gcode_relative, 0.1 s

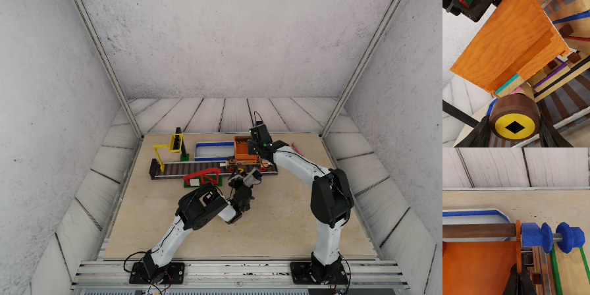R 505 -106 178, 75 1 -66, 2 -100 1, 4. L 406 -24 105, 100 4 0, 3 -72 -69, 51. Camera -125 54 880, 66 1 -75, 0 -100 -1

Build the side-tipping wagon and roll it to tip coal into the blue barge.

T1 G91 G1 X0.0 Y0.0 Z0.0 A0.0 B0.0 C0.0 S0.0
T2 G91 G1 X0.0 Y0.0 Z0.0 A0.0 B0.0 C0.0 S10.4
